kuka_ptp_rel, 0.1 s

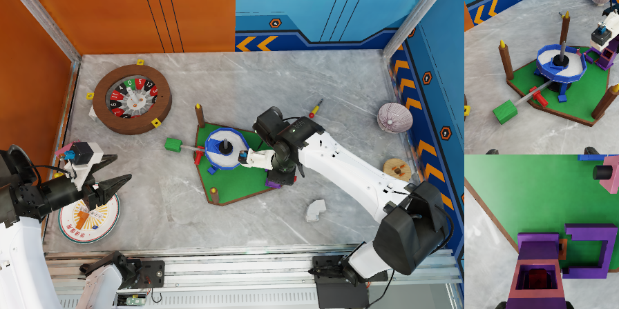R joints 37 101 78 -67 -1 -39, 254 -115 99, -1 0 -100, 97 -23 -1, 32. L joints 28 60 61 -74 62 69, 225 259 271, 54 -71 -45, -79 -61 2, 54. Camera 33 21 837, 36 -1 -93, -3 -100 0

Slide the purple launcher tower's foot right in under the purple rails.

R: PTP_REL {A1 -0.29, A2 0.21, A3 0.16, A4 0.02, A5 0.03, A6 -0.27}
R: GRIP(0.0)
